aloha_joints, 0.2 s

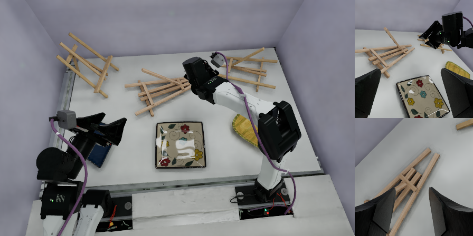R joints 32 108 85 -17 41 59, 480 -99 167, 85 -22 -48, -46 -77 -45, 50. L joints -6 21 36 -10 21 -23, 221 210 320, 89 -46 8, -45 -81 37, 94. Camera -95 26 884, 47 -3 -88, -8 -100 -1
[-0.113, 0.372, 0.633, -0.168, 0.366, -0.407, 1.00, 0.566, 1.882, 1.489, -0.289, 0.716, 1.023, 0.53]

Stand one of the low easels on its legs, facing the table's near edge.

[-0.113, 0.372, 0.633, -0.168, 0.366, -0.407, 1.00, 0.470, 2.088, 1.685, -0.334, 0.962, 1.139, 0.53]
